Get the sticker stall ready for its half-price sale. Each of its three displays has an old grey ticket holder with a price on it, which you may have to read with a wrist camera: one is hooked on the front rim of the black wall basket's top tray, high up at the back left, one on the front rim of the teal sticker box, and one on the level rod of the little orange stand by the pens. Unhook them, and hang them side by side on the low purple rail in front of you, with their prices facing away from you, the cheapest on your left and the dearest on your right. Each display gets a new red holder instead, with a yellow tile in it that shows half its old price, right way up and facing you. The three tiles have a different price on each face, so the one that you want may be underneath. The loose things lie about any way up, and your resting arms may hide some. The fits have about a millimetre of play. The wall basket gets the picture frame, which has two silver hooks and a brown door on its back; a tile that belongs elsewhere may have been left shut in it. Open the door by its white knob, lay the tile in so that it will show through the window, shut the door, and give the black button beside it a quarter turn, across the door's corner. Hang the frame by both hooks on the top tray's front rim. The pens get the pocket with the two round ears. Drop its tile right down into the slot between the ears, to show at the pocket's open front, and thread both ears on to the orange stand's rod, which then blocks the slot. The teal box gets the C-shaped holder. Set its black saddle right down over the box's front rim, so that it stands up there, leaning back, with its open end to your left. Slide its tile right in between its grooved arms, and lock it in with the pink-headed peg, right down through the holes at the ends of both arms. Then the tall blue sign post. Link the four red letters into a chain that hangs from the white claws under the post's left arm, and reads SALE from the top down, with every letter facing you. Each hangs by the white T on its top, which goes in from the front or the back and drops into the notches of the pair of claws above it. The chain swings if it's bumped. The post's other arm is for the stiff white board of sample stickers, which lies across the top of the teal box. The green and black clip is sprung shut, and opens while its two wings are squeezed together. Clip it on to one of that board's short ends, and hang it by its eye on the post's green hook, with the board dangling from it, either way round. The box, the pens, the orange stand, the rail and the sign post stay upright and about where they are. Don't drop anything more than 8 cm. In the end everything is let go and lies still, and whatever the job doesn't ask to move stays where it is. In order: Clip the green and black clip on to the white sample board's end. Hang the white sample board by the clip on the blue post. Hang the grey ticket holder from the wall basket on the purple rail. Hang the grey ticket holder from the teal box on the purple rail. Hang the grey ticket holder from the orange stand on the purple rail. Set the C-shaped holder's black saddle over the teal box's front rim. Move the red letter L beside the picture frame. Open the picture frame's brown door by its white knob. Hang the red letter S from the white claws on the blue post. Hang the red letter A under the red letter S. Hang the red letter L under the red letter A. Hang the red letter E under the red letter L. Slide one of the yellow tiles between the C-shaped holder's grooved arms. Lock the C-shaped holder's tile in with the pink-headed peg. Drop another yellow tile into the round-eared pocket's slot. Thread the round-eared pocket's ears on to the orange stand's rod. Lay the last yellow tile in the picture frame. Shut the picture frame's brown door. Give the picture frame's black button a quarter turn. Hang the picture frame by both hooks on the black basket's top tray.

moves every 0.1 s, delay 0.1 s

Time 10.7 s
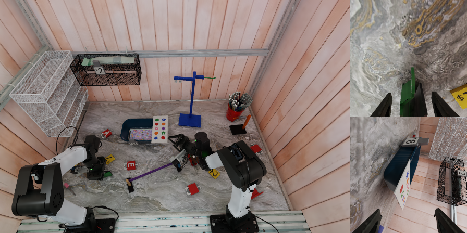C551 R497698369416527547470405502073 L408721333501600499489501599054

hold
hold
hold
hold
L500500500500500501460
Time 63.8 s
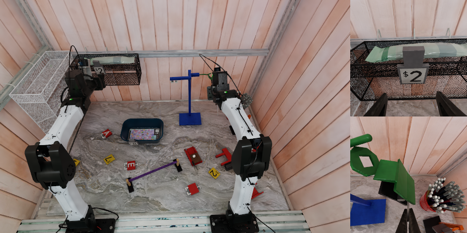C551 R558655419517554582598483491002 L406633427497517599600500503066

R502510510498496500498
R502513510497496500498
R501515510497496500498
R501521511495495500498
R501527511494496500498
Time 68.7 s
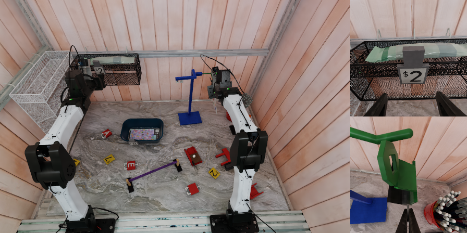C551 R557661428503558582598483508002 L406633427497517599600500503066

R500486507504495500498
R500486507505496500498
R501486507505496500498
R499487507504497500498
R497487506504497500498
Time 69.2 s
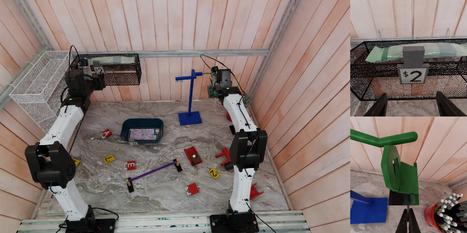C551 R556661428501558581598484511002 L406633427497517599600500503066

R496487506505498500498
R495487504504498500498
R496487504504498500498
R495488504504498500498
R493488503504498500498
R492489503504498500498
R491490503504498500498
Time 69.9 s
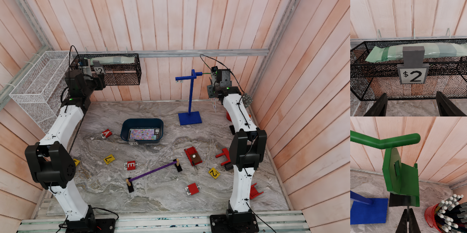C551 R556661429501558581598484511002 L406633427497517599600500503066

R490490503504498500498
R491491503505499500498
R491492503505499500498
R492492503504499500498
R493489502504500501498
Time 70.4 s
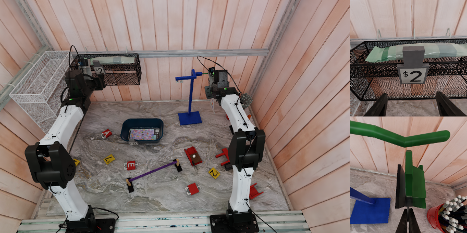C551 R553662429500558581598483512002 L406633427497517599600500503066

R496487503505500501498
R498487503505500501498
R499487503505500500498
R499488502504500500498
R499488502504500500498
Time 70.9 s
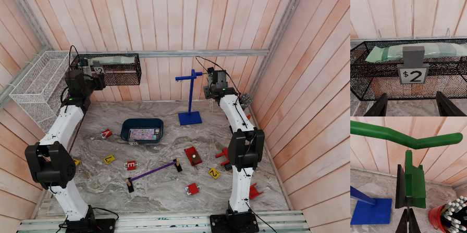C551 R552662429500558582598483512002 L406633427497517599600500503066

R499488502504500500498
R499489502504500501498
R499490501503500501498
R499491501
R500492500
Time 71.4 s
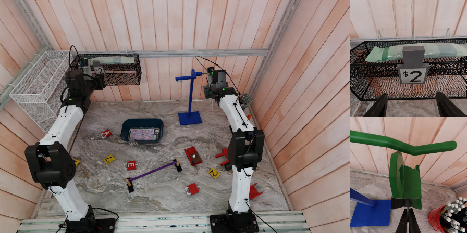C551 R552661430500556583598483512002 L406633427497517599600500503066

R500493500
R500493499
R500493499
R500494499
R500494499
R500494499
R500494499
R500494499
R500495500
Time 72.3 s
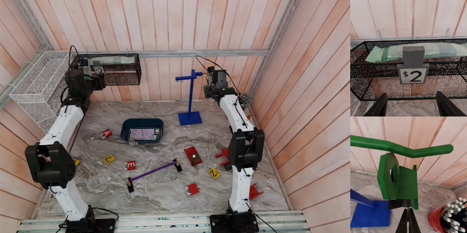C551 R552661430500556583598483512002 L406633427497517599600500503066

R500497500
R500498500
hold
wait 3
R503497501
R506497501
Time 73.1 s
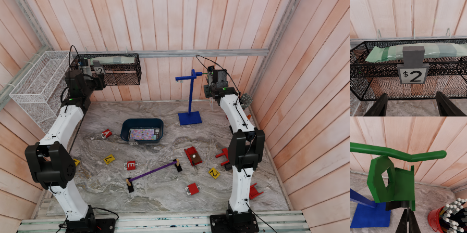C551 R552660430500555584598483511002 L406633427497517599600500503066

R508498501
R509502501
R510505500497499499498
R512505501
R512507501497499498498
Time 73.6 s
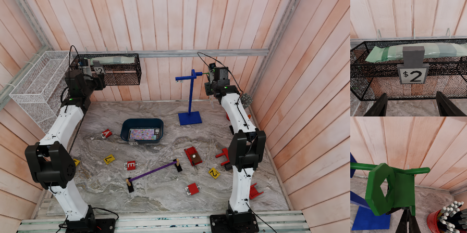C551 R553655430499552585598484511002 L406633427497517599600500503066

R511510501496499498498
R510511502496499498498
R510512503496499499498
R512512504497500499498
R514512505
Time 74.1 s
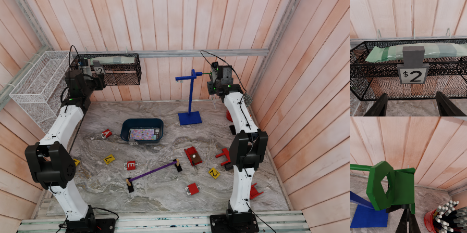C551 R555654430498553584598484513002 L406633427497517599600500503066

R513512506
R513512506
R511512506
R508513506
R504514505
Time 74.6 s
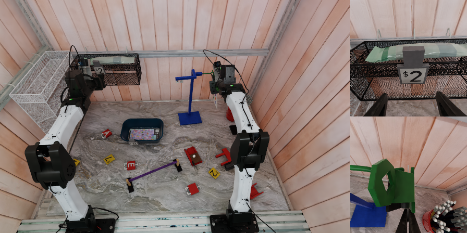C551 R557653430498553585598484512002 L406633427497517599600500503066

R503515505
R503514505
R503514504
R502513502
R501508500
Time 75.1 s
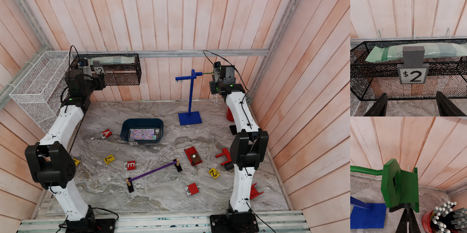C551 R558655431498554584598484512002 L406633427497517599600500503066

R500504499
R500503499
R500503499
R500503499
R500503499
R500503499
R500503499
R500502499
R500503499
R500502499
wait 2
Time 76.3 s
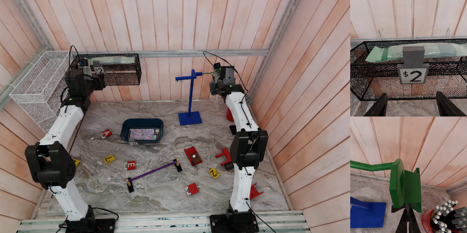C551 R558657431499555584598484512002 L406633427497517599600500503066

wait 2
R502499501
R505498502
R506498504
R506497505
R502497507
R498496507
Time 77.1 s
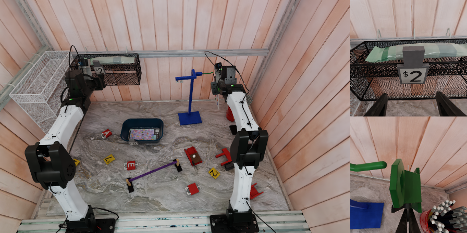C551 R561657432500555584598483511002 L406633427497517599600500503066

R496496508
R496497508
R496498505
R497499502
R497498500
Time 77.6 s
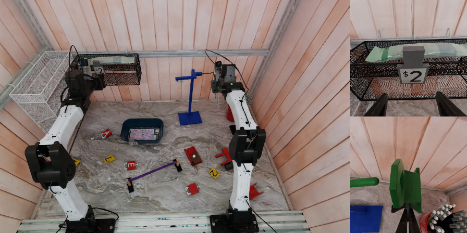C551 R561657435500555584598483511002 L406633427497517599600500503066

R496496501
R496496501
R497496501
hold
hold
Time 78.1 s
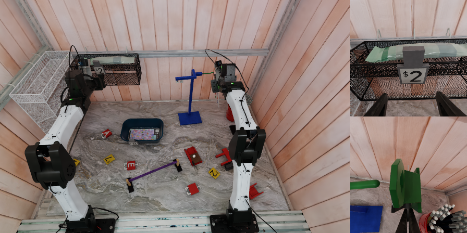C551 R561656435500555584598483511002 L406633427497517599600500503066

hold
hold
hold
hold
hold
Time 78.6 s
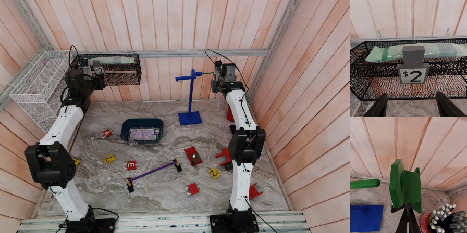C551 R560656435499555583598483512002 L406633427497517599600500503066

R498500500
R497500500
R497501500
R496501499
R494501499
R493502499
R492502499
R492503499
R494503499
R494503499
R494503499
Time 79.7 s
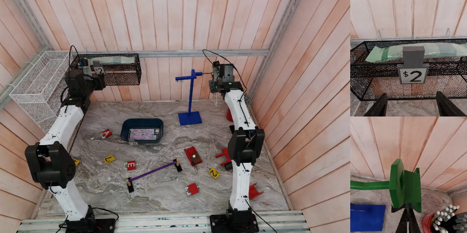C551 R558657435498556583598483513002 L406633427497517599600500503066

R494502499
R494502498
R494500498
R494499498502502500498
R495499497502503500498
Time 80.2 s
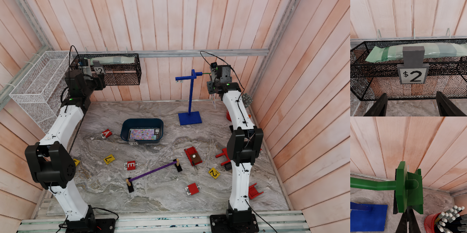C551 R555659435497556583598483514002 L406633427497517599600500503066

R496499496501503500498
R496499494500503500498
R498499493
R499499493
R500499493
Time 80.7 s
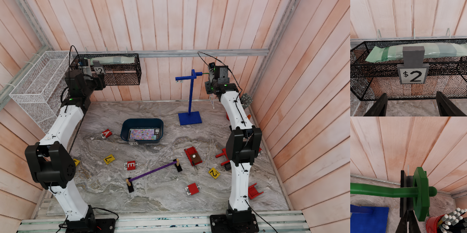C551 R553659436498554584598483514002 L406633427497517599600500503066

R501499493
R501499494
R501499495
R501498497
R501498497
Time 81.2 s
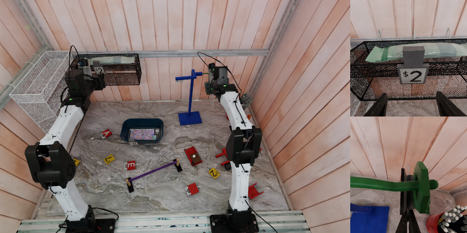C551 R553659434500555584598483512002 L406633427497517599600500503066

R500498498
R500498498
R500498499
R500498500
R500498500
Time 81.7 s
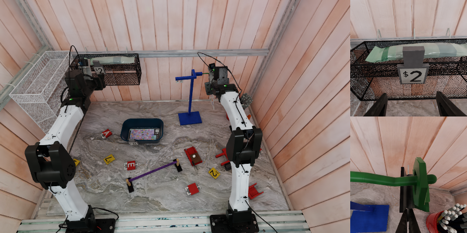C551 R553659434500555583598483512002 L406633427497517599600500503066

R500498501
R500498501
R500498501
R500498501
R500498500
R500498500
R500498500
R500498501
R500498501
hold
R499498500
R500498500
R496499500500499503498
R493499499500499506498
R492499499500499506498
R491499498499499507498
R490499498499500507498
R489499498499500507498
R489498498499500507498
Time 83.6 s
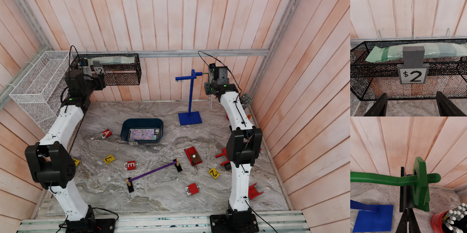C551 R552660434497556583599489512002 L406633427497517599600500503066

R490498498499499506498
R491496499500500505498
R494495500501500504498
R494495500501500503498
R495495500
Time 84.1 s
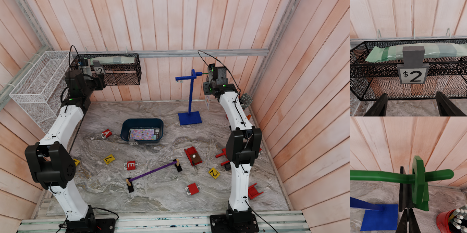C551 R550660433494557582599493511002 L406633427497517599600500503066

R496495500
R496495500
R496495500
R497495501
R498495501
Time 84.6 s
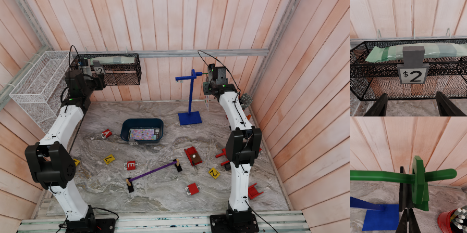C551 R549660433494557582599495511002 L406633427497517599600500503066

R499495501
R500496501
R500498501
hold
hold
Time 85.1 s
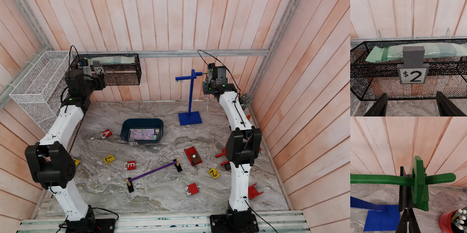C551 R549659433493556582599495512002 L406633427497517599600500503066

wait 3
R500499500500500500527
R500499500500500500527
R500500500500500500518
R500504500
R500505500
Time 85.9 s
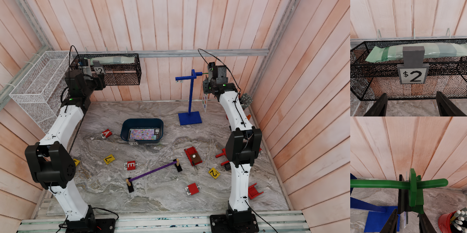C551 R549658433493555583599495512028 L406633427497517599600500503066

R500505500
R501503497
R501502494
R501497487
R502492481
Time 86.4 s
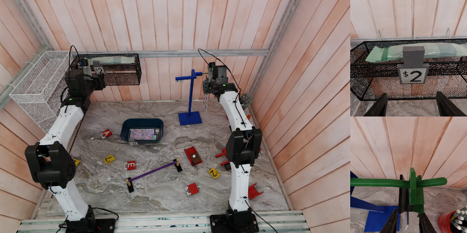C551 R549657432493556583599495512028 L406633427497517599600500503066

R502488478
R502488477
R502492476
R502496476497500499500
R501504483496500499500
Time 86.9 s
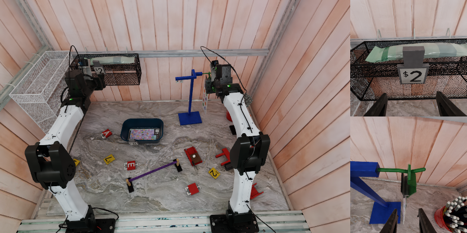C551 R550649424493553585599495511028 L406633427497517599600500503066

R501510491495500499500
R501515496495500499500
R501519498494500499500
R501518498495500499500
R501518499495500499500
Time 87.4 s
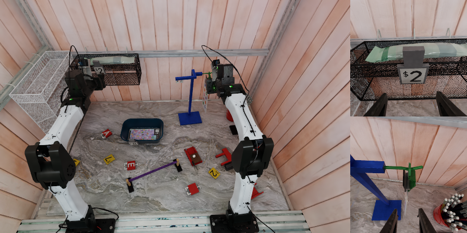C551 R550646421493552585599495512028 L406633427497517599600500503066

R501516499495500499500
R501510500497500499500
R500507501
R500506502
R500506502
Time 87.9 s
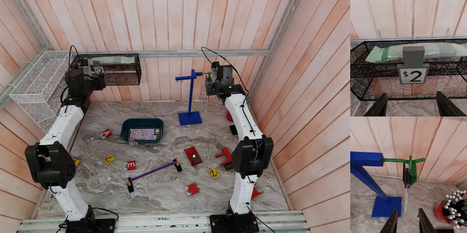C551 R550649420493555583599495512028 L406633427497517599600500503066

R500505502
R500505502
R500505502
R500505502
R500504501
R500502501
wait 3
R496500500504500502516
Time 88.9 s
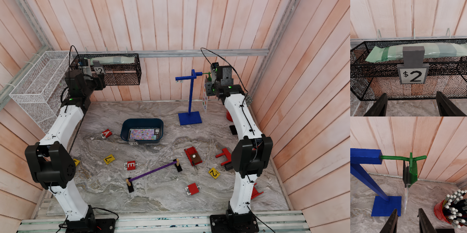C551 R550650421493556583599495512028 L406633427497517599600500503066

R493501500507500503516
R489511493508500503508
R486505486511500504500
R485496482515500505500
R490477490516501505500
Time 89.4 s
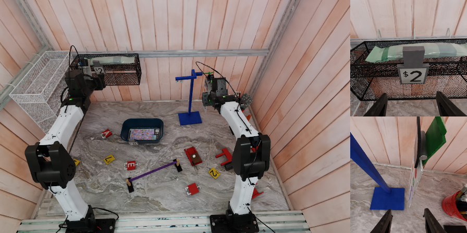C551 R546668417491561579599496514043 L406633427497517599600500503066

R491480497517502505500
R489488500516503505500
R487504496513503504500
R489497498511502504500
R489493507512503504500
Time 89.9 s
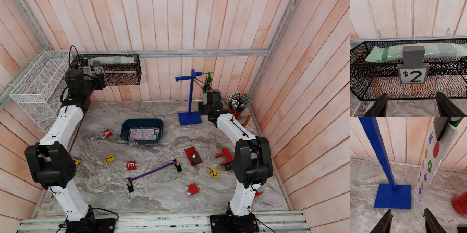C551 R540679411489556582599497516043 L406633427497517599600500503066

R489494515514503505500
R485507518512503505500
R488510514508503504500
R488516517506503504500
R488513521508503504500
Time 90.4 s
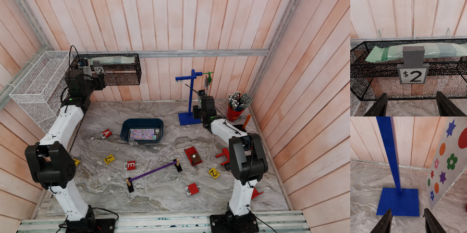C551 R535685415488550586599499515043 L406633427497517599600500503066

R486513525509503504500
R488509521508502503500
R489502519508502504500
R491491520509503504500
R491488521510503504500
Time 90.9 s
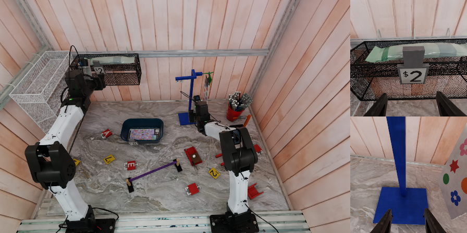C551 R531697420487549586599499515043 L406633427497517599600500503066

R491490519508503504500
R493492516507502503500
R495491514506502503500
R496489514507502503500
R496489513506502503500
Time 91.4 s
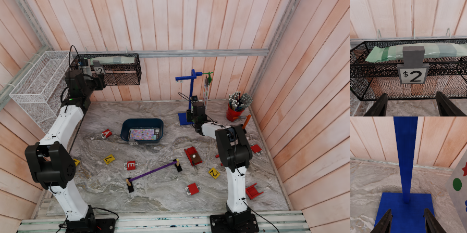C551 R528700423487546588599500515043 L406633427497517599600500503066

R495489513506502503500
R494490512506502503500
R496489511506502503500
R497487509505502503500
R498485508505502503500
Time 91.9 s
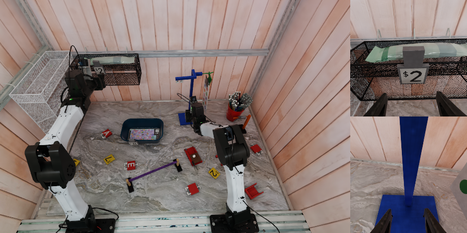C551 R527702425487545588599500515043 L406633427497517599600500503066

R499483508505502503500
R499484508505502503500
R499484508505502503500
R499486507505502502500
R500491504503502501500
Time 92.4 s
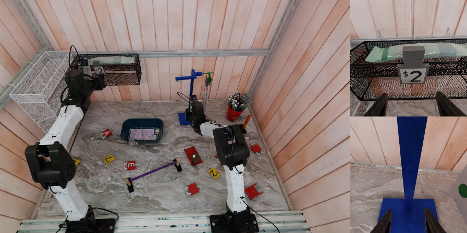C551 R526700427487542590599501514043 L406633427497517599600500503066

R500497501
hold
hold
hold
hold
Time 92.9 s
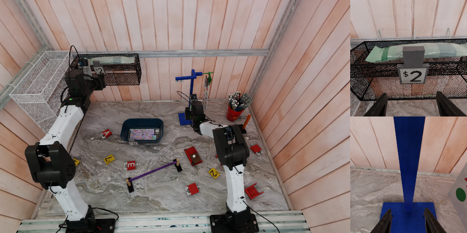C551 R526698427488541591599502512043 L406633427497517599600500503066

R499488506508500502500
R499475511517500503500
R499478512522500504500
R501488510524500504500
R502510505516500501500
R503522502509500499500
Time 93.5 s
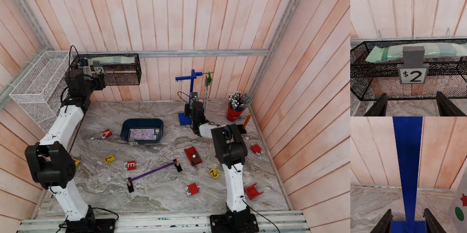C551 R525692432487520597599505513043 L406633427497517599600500503066

R504523500504500498500
R504517499503500498500
R504512498
R504513501
R504514503
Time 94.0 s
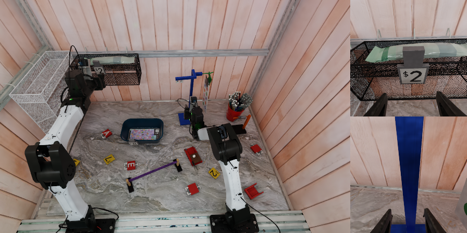C551 R525698433486514598599505513043 L406633427497517599600500503066

R504516504
R503511504
R503505506
R503501508
R503502510
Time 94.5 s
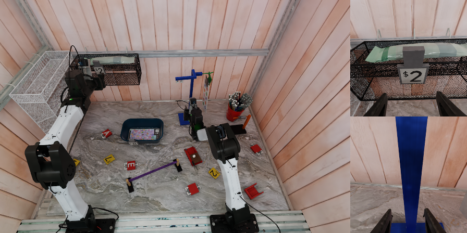C551 R524701434486515598599504513043 L406633427497517599600500503066

R503506506
R503509503498500497500
R503511500497500497500
R503510500497500497500
R504509500497500497500
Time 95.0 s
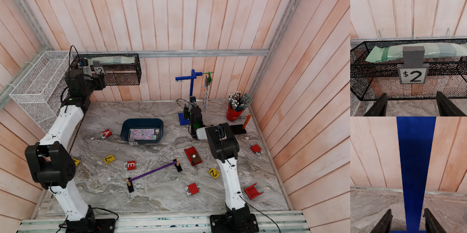C551 R524700436486513598599504513043 L406633427497517599600500503066

R505509500497500497500
R503508500497500498500
R502507500
R502504500
R502502500
